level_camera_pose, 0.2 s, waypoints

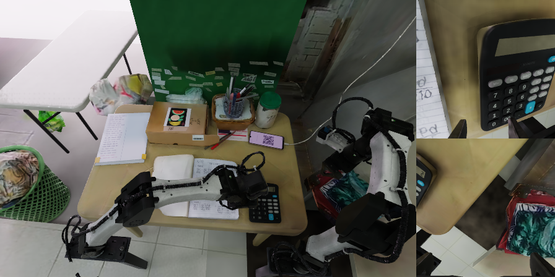R 425 670 347, -11 99 13, 80 1 59, 93. L 152 815 269, 39 92 10, 92 -38 -7, 38. Camera 877, 1 83 56, 100 -1 0
R606667337489599513580501559093 L538704317539592510592462493038

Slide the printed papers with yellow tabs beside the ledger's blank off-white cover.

R606667337489599513580501559094 L529690322544589514590457494045
